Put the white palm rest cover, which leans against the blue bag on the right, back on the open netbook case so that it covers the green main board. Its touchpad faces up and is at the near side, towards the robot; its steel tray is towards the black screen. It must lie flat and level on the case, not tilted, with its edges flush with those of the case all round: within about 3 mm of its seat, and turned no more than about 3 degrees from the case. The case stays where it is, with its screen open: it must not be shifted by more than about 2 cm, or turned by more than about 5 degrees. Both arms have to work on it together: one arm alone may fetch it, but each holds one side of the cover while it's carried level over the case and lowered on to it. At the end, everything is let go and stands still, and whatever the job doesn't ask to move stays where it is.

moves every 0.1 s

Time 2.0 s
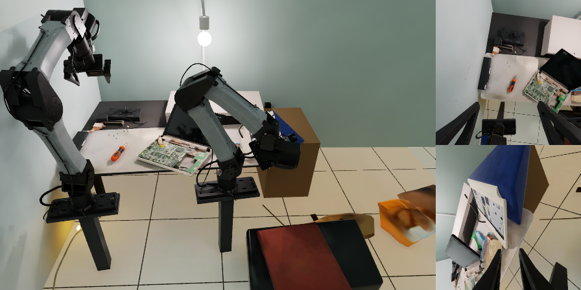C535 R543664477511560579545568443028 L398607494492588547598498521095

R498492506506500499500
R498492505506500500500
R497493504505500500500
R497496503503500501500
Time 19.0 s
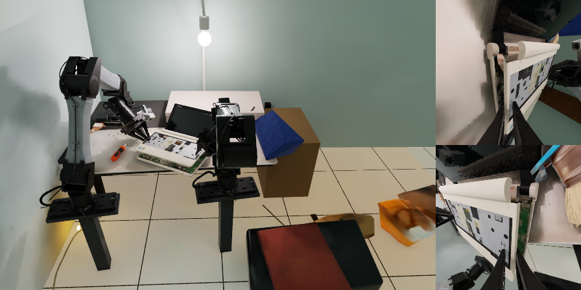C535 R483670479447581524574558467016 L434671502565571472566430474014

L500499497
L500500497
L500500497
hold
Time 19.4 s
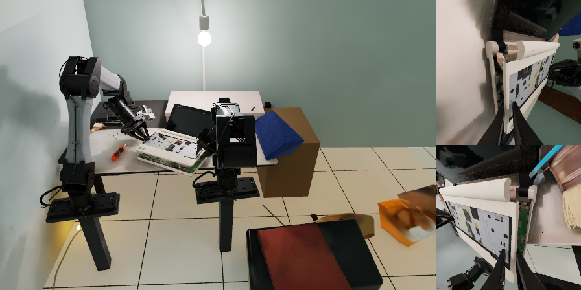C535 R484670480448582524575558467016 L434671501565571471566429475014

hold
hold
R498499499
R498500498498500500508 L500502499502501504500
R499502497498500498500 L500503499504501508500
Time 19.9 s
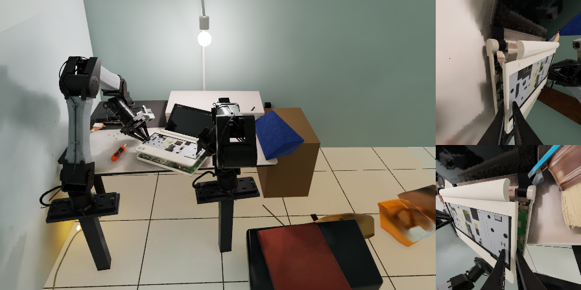C535 R484670480448582524575557467016 L434671501564571471567430476014

R499503497497500496500 L500505499507501512500
R500504497497500494500 L501507502510503515500
R501505497498501494500 L502510504511503516500
R501504498498501495500 L502513507512504515500
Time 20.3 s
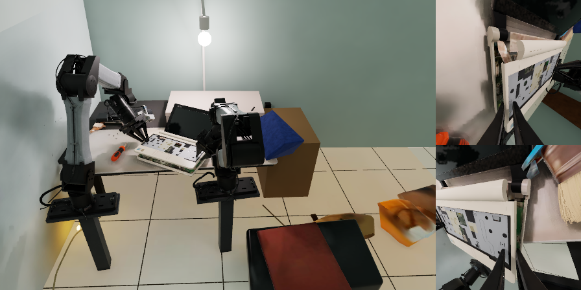C535 R484672478453586521578551465017 L433670498554580473576440474015

R500503498499501496500 L502514508511503513500
R499503499 L502514509510503511500
R499502499 L502513510509503508500
R498501500 L502511511508503505500
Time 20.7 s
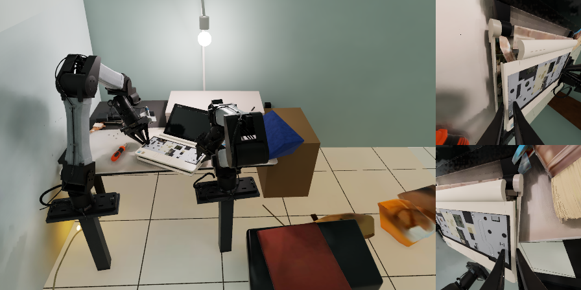C535 R485674477457588519580547463017 L434672497547584475580447472015

R498498502 L501509512508503504500
R497497503 L501508512508503503500
R497497503 L501508513508503503500
R497497503 L501507513508502503500
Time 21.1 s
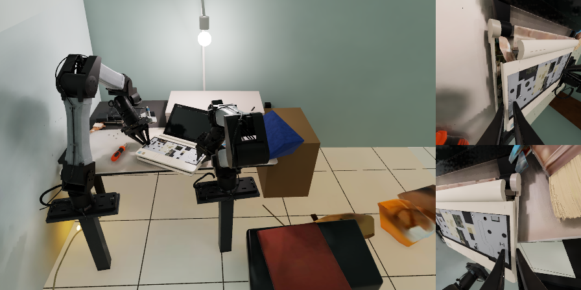C535 R485674477457588519580547462017 L434673497546585475580448471016

R497497503 L500507512507502502500
R496497502 L499506511506502502500
R496497501 L498504509505501501500
R496497500 L498504507504501501500
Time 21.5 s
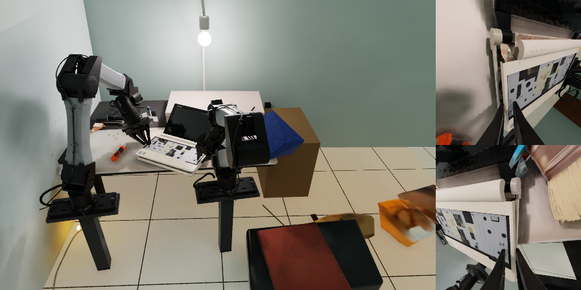C535 R485674478458588521579547462017 L434674499545587478581450468016

R497498499 L499503505
R497498498 L499502504
R497498498 L499501502
R497499498
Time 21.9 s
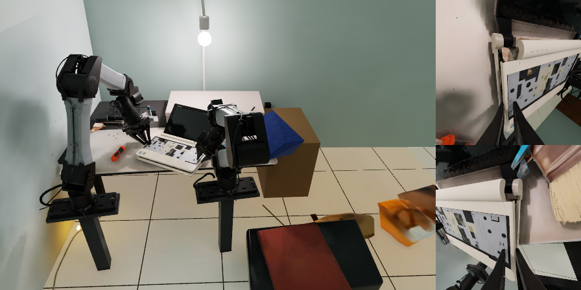C535 R485674478457588521579548462016 L434674500544587480581451467016

R497499498
R498499498
R499499498
R499499499
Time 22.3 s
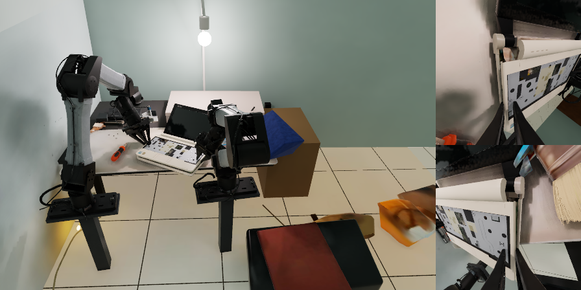C535 R484674478457588521579548463016 L434674500544588480581452466016

hold
R500499499499500499500 L501501501499500499500
R500498499499501499500 L502501502498500498500
R500499500 L502503503498501498500
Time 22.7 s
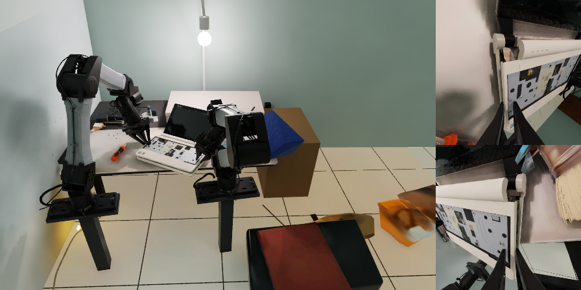C535 R484674477456588520580548463016 L434675500543588480581452465016

R500499501499503498500 L502504504498501498500
R501500502499503498500 L503504504498500498500
R502501503500503498500 L502504503497499498500
R502501504501503499500 L502504503498499498500
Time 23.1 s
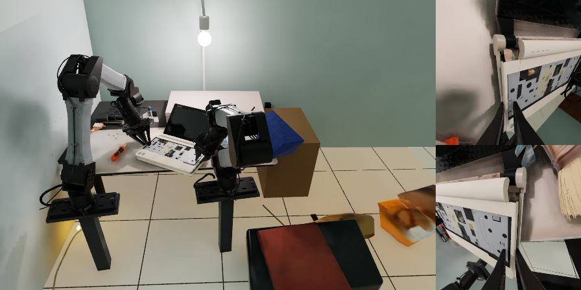C535 R483674476456588519580547463015 L434675500543588479580452464016

R502502505502502499500 L503504503498499498500
R502502505502502498500 L502504502498499498500
R502502504501502498500 L502503502498499498500
R503502504502502498500 L502503502498499498500
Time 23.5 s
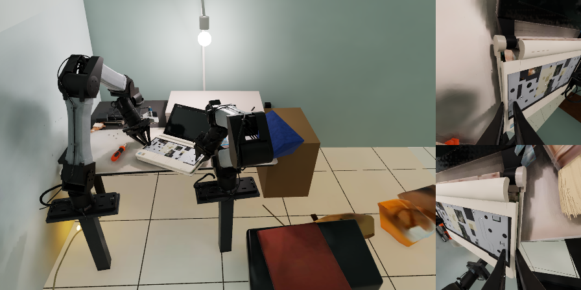C535 R483674476456588518580547462015 L434676500543588479580452464016

R503502505502502498500 L503503502497498498500
R503502505502502498500 L503503502497498498500
R503502504 L502502501498498498500
R503502504 L502501501498498498500
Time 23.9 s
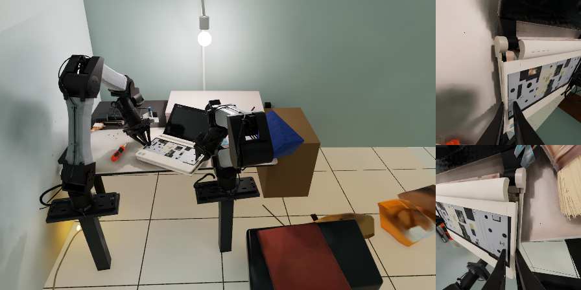C535 R483674477457588519579547462015 L434676501543587478580452464016

R503502504 L502501500
R502502502 L503501500
R502502501 L502501499
R501502500 L502501499
